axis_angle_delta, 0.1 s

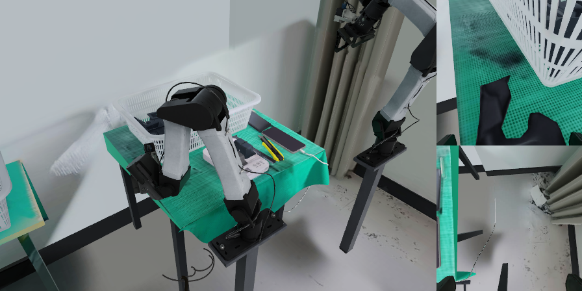R 267 -357 312, 47 -1 -88, -3 -100 0, 92. L 362 409 14, 85 -29 -45, -31 -95 2, 91. Camera -399 695 692, 66 -47 -58, -58 -81 0

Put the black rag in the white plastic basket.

right position: 0.0 0.0 0.0; rotation: 0.56 -0.82 -0.12 0.1
left position: 0.0 0.0 0.0; gripper: 8.8
